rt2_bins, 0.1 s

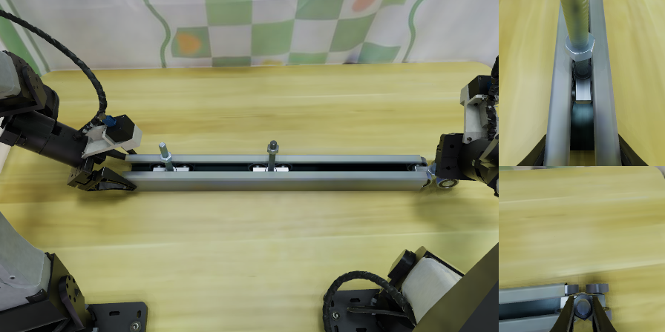R 232 -358 89, 68 -13 -72, -14 -99 4, 18. L 252 177 26, -3 -71 -71, -100 4 0, 55. Camera -87 -3 554, 54 -4 -84, -5 -100 2

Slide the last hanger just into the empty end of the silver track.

0 128 131 128 128 128 129 214 128 128 128 128 128 128 218
